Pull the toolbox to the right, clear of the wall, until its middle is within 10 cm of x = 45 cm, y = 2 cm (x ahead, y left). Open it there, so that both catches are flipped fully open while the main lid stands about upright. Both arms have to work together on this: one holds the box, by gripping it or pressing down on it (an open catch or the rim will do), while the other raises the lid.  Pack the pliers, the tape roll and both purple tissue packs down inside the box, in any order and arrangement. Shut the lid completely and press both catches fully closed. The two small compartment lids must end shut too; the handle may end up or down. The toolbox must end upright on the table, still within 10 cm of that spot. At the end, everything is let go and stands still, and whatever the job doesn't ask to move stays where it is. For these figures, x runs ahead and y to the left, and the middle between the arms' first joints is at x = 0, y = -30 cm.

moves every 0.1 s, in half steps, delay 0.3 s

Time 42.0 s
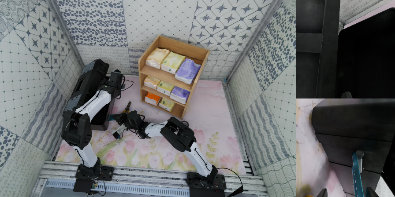C555 R447724367416533543470406514046 L427685410446549568568573502000

R560652472469506456500 L457436517528532466500
R560652472469506456500 L458434523532534466500
R560652472469506456500 L456446525532534466500
R560652472469506456500 L458458527532534466500
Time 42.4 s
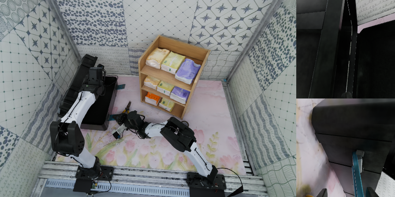C555 R447724367416533543470406514046 L410675408450549572575565508000

R560652470469506456500 L486470531526536472500
R560652470469506456500 L512468533526536476500
R560652472469506456500 L543468537523538482500
R558650470467506456500 L555472536519536485500
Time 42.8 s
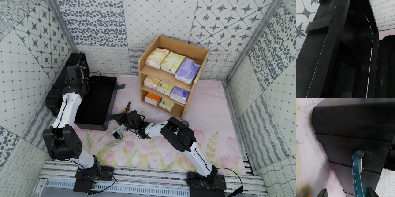C555 R447724367416533543470406514046 L391670407453546576581556517000

R558652470467504456500 L554474532517532487500
R558652470467504456500 L550476529515528489500
R558652470467504456500 L548476527515526489500
R558652468467504456500 L546476527515526489500
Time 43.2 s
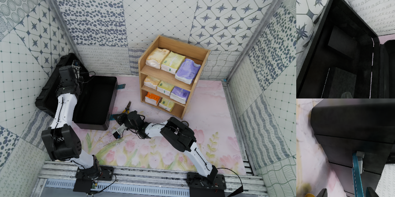C555 R448724367417533544470406514046 L391669408459545579584552515000

R558652468467504456500 L546476527515526489500
R558652468467504456500 L546476527515526489500
R558652468467504456500 L546476527515526491500
R558652468467504456500 L546476527513526491500
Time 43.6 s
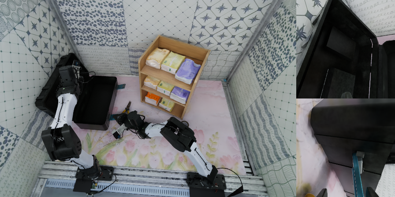C555 R448724367417533544470406514046 L391669408459545580584552514000

R558652468467504456500 L546476527513524491500
R558652468467504456500 L546476525513524491500
R558652468467504456500 L546476525513524491500
R558652468467504456500 L546476525513526491500
R558652468467504456500 L546478527513526489500
R558652468467504456500 L546476525513526491500
R558652468467504456500 L546476525513524491500
R558652468467504456500 L546478525513524491500
R558652470467504456500 L546476525513524491500
R558652468467504456500 L546478525513526491500
R558652468467504456500 L546478527513526491500
R558652468467504456500 L546478525513526491500
R558652468467504456500 L546478525513524491500
R558652468467504456500 L546476525513524491500
R558652468467504456500 L546476525513524491500
R546594477474504468500 L560480522505526480514
R537536483480502477500 L575484517496526470507
R543470489489502489500 L609490506476526450508
R550406493498500502500 L636498496461526431500
R598398491501506508500 L663518485448528421511
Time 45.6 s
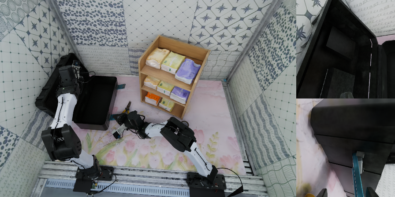C555 R448724367417533544470406515046 L391669408460547579586550514009

R634398495503512516500 L674546466438528416508
R655384485496528528500 L677572447433526427511
R647352476493540543500 L680580439435526436508
R634320471492552555500 L682580435445524454511
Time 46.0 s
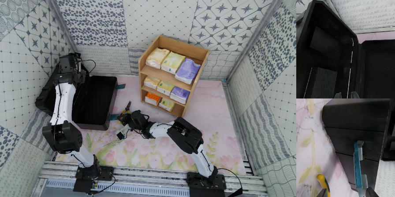C555 R463723363421543544464410523046 L404665409476567570596529504017

R630308471492560559500 L678570437453524465507
R639318474488566557500 L670562444462522473510
R650344467480570552500 L663564446464520478507
R658368463473570548500 L655570447463516481510
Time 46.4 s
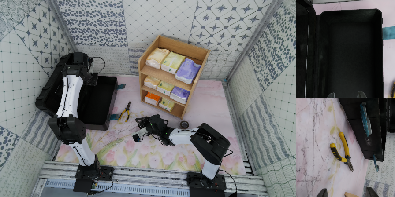C555 R489711356428541557480410539046 L425677401493587548599512492031

R663386456469570544500 L653572447461516485507
R671408456467570544500 L643574450463514485509
R677424455467572542500 L633574451465512484506
R686438465475576546500 L609576458473508484505
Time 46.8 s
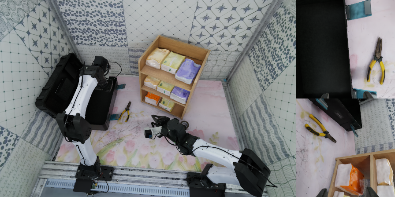C555 R512689349442533574515415550046 L445686395497594534598509482044

R693438472482582551500 L590582464477506484500
R701438480494588557500 L568592475483504483500
R701436482502590562500 L558596492491504481500
R701434482510592563500 L554598500496504478500
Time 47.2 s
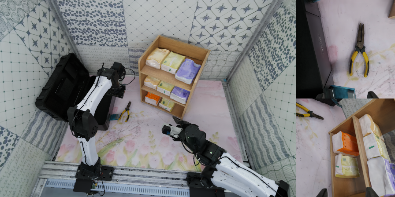C555 R539682342464537586548429551046 L457698389496598521597509477051

R697436480512590563500 L555596506500506478500
R689430475518586563500 L555574510502506478500
R672424472522578563500 L555556512502506476500
R635424476528558556500 L555530508502506478500
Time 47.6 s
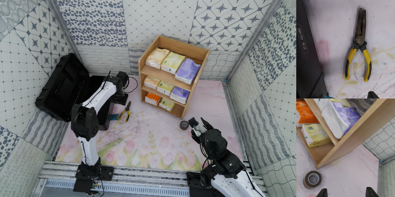C555 R574679341505536593583446516046 L458714387494599516597509477051

R601426487529542546500 L552516502500506478500
R554436502528518532500 L550508496498506478500
R527436508527508518500 L548506493494506478500
R501432508528498504500 L545506487493506480500
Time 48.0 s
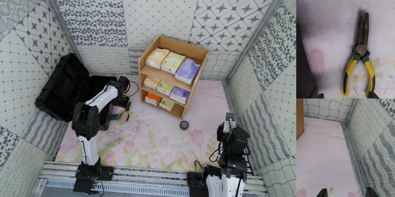C555 R607676335543541580590472467046 L458721389495598519597509478051

R492428507528494496500 L545506487493506480500
R490428505525494490500 L547506487493506480500
R492430503523496488500 L545506487493506480500
R494432502523496486500 L545506487493506480500
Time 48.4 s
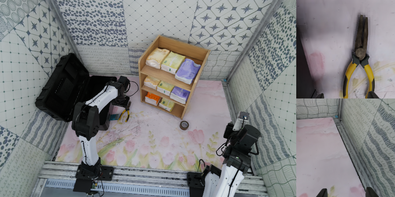C555 R610676336541545579591484462046 L459721390496598520597509478051

R496434500523498486500 L545506487493506480500
R496434500521498486500 L545506487493506480500
R494434502521496486500 L545506487493506480500
R496434500521498486500 L545506487493506480500
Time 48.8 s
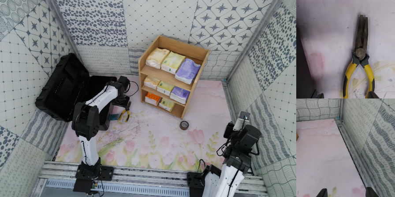C555 R610676336541545579591485461046 L459721390496598520597509478051

R496434502521498486500 L541506487493506482500
R496434502521498484500 L531504490495504484500
R496434502521498484500 L520502495497502488500
R498434500523498484500 L514500497497502492500
R498434500523498484500 L512500495497502492500
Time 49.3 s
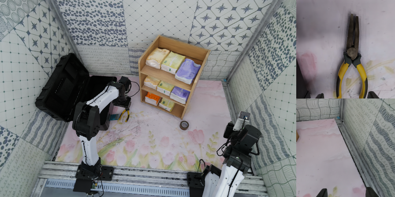C555 R610676336541545579591486462046 L463721389501598518597504476051

R498434500521498484500 L510500495498502494500
R498434500521498484500 L510500495498502494500
R498434500521498484500 L510500495498502494500
R498434500523498484500 L510500495498502494500
R498434500521498484500 L510500495498502494500
R498434500521498484500 L508500495498502494500
R498434500521498484500 L506500496
R498434500521498484500 L504500498
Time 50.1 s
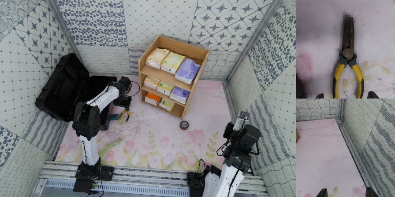C555 R610676336540545580591486462046 L463721389502598518597503476051

R498434500521498484500
R498440500521498486500
R498452502517498489500
R498472502511498491500
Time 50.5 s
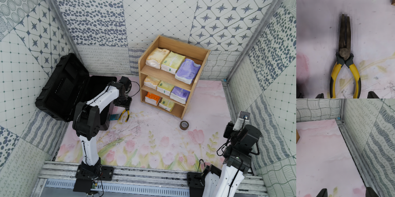C555 R610674336541543580591485462046 L464721389504598517597501476051

R498482504506498494500
R500486502506498496500
R500488502506500496500
R500488502506498496500
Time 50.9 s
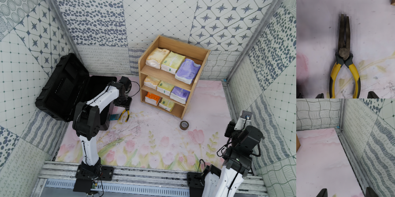C555 R610669336542538583591484461046 L464721389504598517597500475051

R500488502504498496500 L500520506
R500488500 L501540512
R500488502 L503564520
R500490502 L506580526500498500500
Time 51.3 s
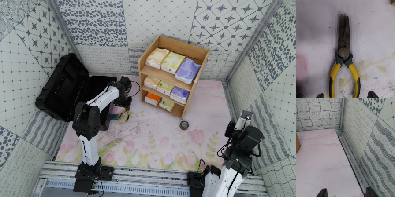C555 R610669336542537583591485461046 L464722389504598517597500475051

R500490502 L504568526
R500490502 L504550524
R500490502 L504534522506498498500
R500490500 L504528522
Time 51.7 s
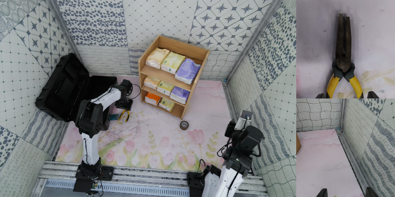C555 R609669336541537583591485462046 L465733390503599515597500475051

R500490502 L499526512
R500490502 L496522504500500500500
R500490500 L496516498498500502500
R500492500 L494514500496498502500
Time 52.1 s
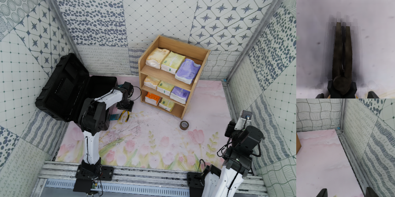C555 R609669336541537583591485462046 L466738392504599517597500475051

R500492502 L494512500496498502488
R500492502 L494508500498498502488
R500492500 L496508500498500502493
R500492500 L496508498
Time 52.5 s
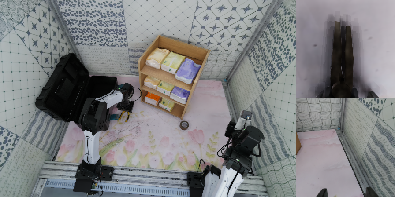C555 R609669336541537583591485462046 L466740392504599516597500475047

R500492500 L496508498
R500492500 L496508500
R500492502 L496508500496498500486
R500492502 L496508500496498500486
R500492500 L496508500496498500487
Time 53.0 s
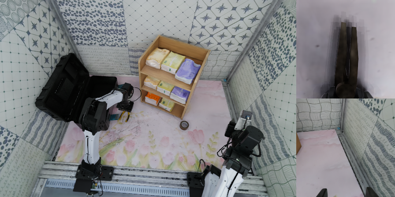C555 R609669336541537583591485462046 L466740392503599516597501476040

R500492500 L496508498496500500487
R500492500 L496508498496500500488
R500492502 L498508498
R500492502 L498508498
R500492500 L498508498
R502492500 L498508498
R500492500 L498508498
R500492502 L498508498
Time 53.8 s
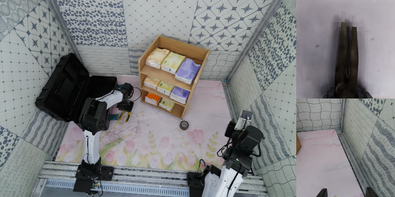C555 R609669336541537583591485462046 L466740392503599516597501476039

R500492502 L498506498
R500492502 L498506498
R500492500 L498508498
R500492500 L498508498
R502492500 L498508498
R502492500 L498508498
R500492502 L498508498
R500492502 L498506498
R500492502 L498508498
R500492500 L498508498
R500492500 L498508498
R500492500 L498508498
R500492502 L498506498
R500492502 L498508498
R500492500 L498506498
R502492500 L498508498
R500494500 L498508498
R500494500 L498506498
R500492500 L498508498
R500494500 L498508498
R500492500 L498506498
R500494500 L498508498
R500494500 L498506498
R500494500 L498506498
R500494500 L501484510
R500494500 L504462522
R500494500 L505426540
R500494500 L506392558
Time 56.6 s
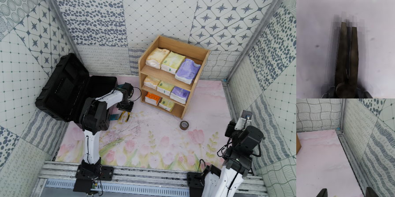C555 R610669336541537583591484462046 L466740392503599515597500476039

R500496500 L501346546508500497490
L493320521506500500490
L474326494500500500490
L457342483496498498490
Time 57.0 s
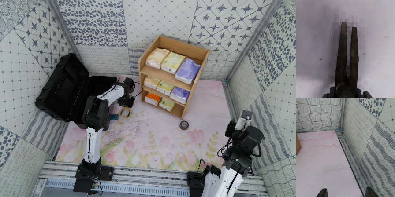C555 R610668336542535584591484462046 L468730401505599515597499476039

L413394488493492492490
L376438499491488489490
L346474507493486482490
L341478521498486478490
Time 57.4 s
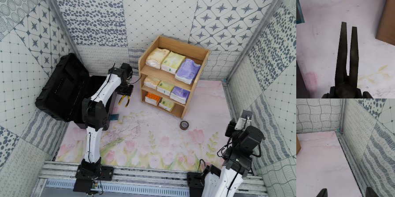C555 R610668336542535584591484462046 L465706404508598518597496477039

L366484529506490475490
L392494530508494475490
L441520522507500479490
L479536521509504483490
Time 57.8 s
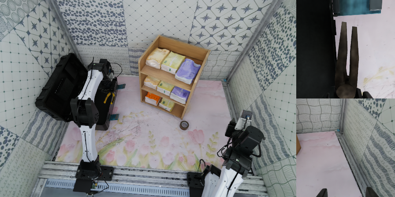C555 R610668336542535584591484462046 L436707407514598513599487491039

L511554519509506489490
L523568518510506493490
L520568523510504497490
L520560529514504497490
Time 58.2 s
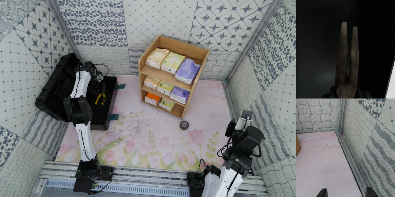C555 R610668336542535584591483462046 L427717408522597510598479495039

L518538529516504499490
L514522525516502499490
L512508525516502499490
L512506523514502499490
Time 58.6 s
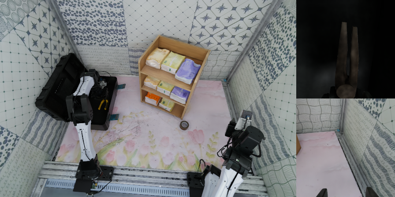C555 R610668336542535584591483462046 L428732407523597507597478494039

L511510517512502499490
L511514513510502497490
L510514505506502500490
L510522499502502500490
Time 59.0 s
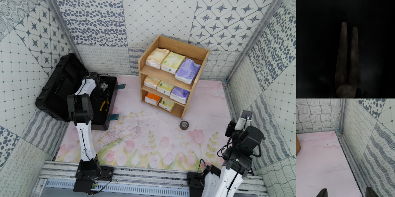C555 R610668336542535584591483462046 L428736409523597510597478494039

L510522499
L510522501
L510522499
L510522499
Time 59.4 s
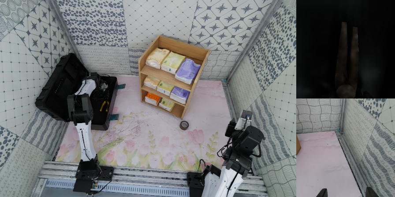C555 R610668336542535584591483462046 L428736409523597511597478493039

L510522499
L510522499
L510522501
L510522501
L510516503502502500504
L510510505504502498500
L511504509506502498514
L511500511508502497513
L505478508506502500509
L490458503506502504500
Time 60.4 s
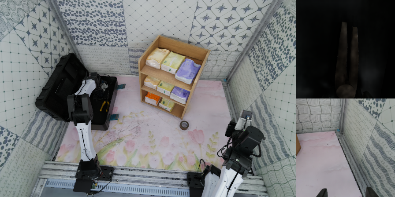C555 R610668336542535584591483462046 L428736409523597511597477493043

L480416497506502504500
L471376492506502504500
L467344484508502503500
L464332472506502504500
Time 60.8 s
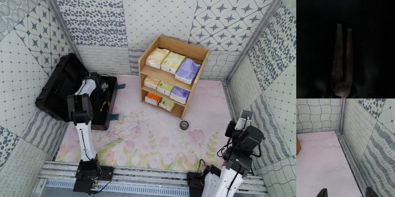C555 R610668336542535584591483462046 L429735409525596511597476492051

L502346448510510505500
L539366429513520507500
L589400403519534509500
L625426399525544512500
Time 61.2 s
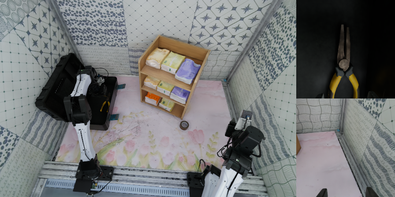C555 R610668336542535584591483462046 L424717410524596514597477491051

L643446402531550514500
L641448422539550515500
L632450435545548513500
L628450437545546513500
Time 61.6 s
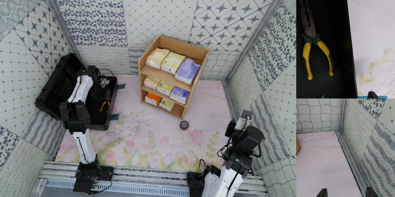C555 R610668336542535584591483462046 L443708390524596510594479471051

L632456441543540509500
L637460448540532505500
L644470460534520500507
L648478470530510494507
